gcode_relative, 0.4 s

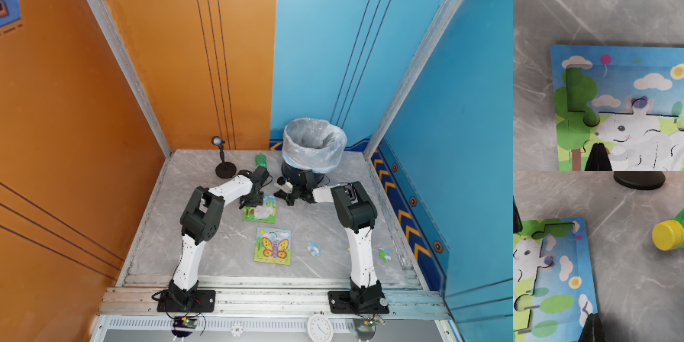R 452 -39 17, 23 83 -50, 96 -26 1, 0. L 389 78 32, 19 0 -98, -8 -100 -1, 0. Camera -122 48 897, 64 1 -77, 1 -100 -1

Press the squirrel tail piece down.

T1 G91 G1 X0.0 Y-0.2 Z0.4
T2 G91 G1 X-0.1 Y-0.3 Z-5.7 A-0.2 B-0.1 C-0.1 S0.0
